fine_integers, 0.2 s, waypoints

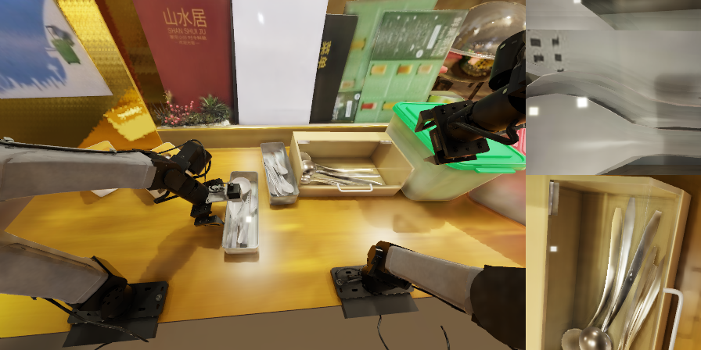R 220 -414 286, 51 -23 -83, -86 -8 -50, 70. L 213 83 47, 3 -50 -86, -99 7 -7, 88. Camera -76 -3 543, 65 -7 -76, -8 -100 3
21987,-41380,28602,-20173,19854,-8121,6972,21320,8304,4718,18543,-20307,5755,8817

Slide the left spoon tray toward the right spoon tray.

22036,-41415,28575,-20073,19774,-8239,6982,22133,8441,4718,18719,-20425,6303,8820
